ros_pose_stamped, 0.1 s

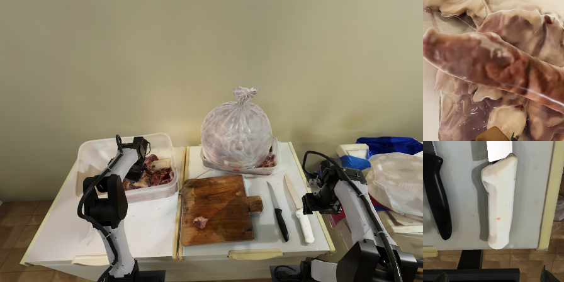R 200 -366 152, 1 -1 -100, -2 -100 1, 64. L 413 389 93, 5 42 -91, 99 -16 -2, 22. Camera -89 6 886, 68 0 -74, -3 -100 -3
right_pose: {position: {x: 0.2000, y: -0.3662, z: 0.1518}, orientation: {x: 1.000, y: -0.011, z: 0.005, w: 0.003}}
right_gripper: {position: 0.0637}
left_pose: {position: {x: 0.4126, y: 0.3891, z: 0.0934}, orientation: {x: -0.746, y: -0.629, z: -0.160, w: 0.147}}
left_gripper: {position: 0.0217}

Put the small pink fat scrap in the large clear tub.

right_pose: {position: {x: 0.1999, y: -0.3662, z: 0.1517}, orientation: {x: 1.000, y: -0.012, z: 0.006, w: 0.003}}
left_pose: {position: {x: 0.4126, y: 0.3893, z: 0.0935}, orientation: {x: -0.746, y: -0.630, z: -0.160, w: 0.147}}
left_gripper: {position: 0.0000}
